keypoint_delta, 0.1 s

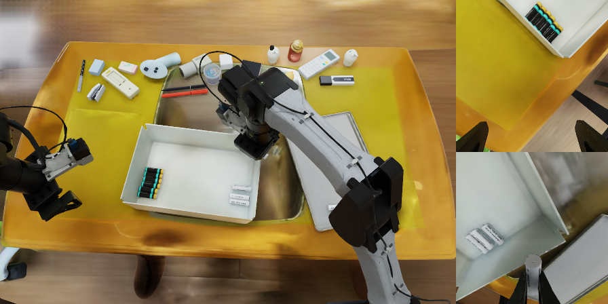R 73 693 346, 7 100 6, 63 -9 77, 13. L -342 653 235, 23 96 17, 59 0 -81, 91. Camera 818, 0 90 44, 100 0 0

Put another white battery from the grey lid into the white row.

R470498493509498519485499503 L500500500502500496497500504
